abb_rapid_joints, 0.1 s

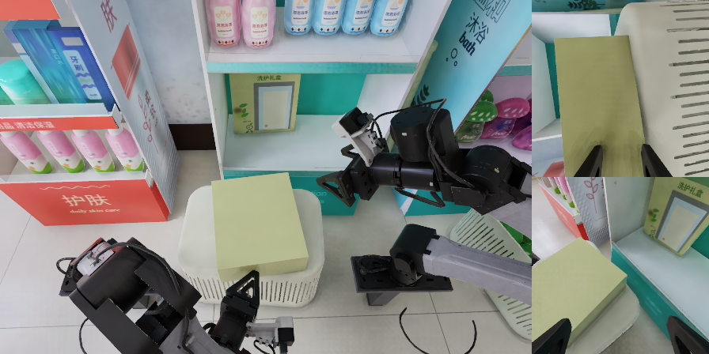R joints 50 30 43 -47 0 0, 135 -150 238, 52 64 -57, 78 -63 0, 91. L joints -127 131 69 -75 -71 -48, -29 10 57, 90 -39 -20, -17 11 -98, 37. Camera -245 -2 724, 59 -2 -81, -2 -100 2
T_ROB_R: MoveAbsJ [49.7,29.5,42.7,-47.1,-0.3,-0.4], vmax, fine, tool0;
T_ROB_R: g_MoveTo 90.8;
T_ROB_L: MoveAbsJ [-127.2,131.1,68.9,-75.5,-71.2,-47.5], vmax, fine, tool0;
T_ROB_L: g_MoveTo 36.9;

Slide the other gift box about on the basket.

T_ROB_R: g_MoveTo 92.0;
T_ROB_L: MoveAbsJ [-126.7,126.6,67.7,-75.5,-72.7,-45.6], vmax, fine, tool0;
T_ROB_L: g_MoveTo 0.0;
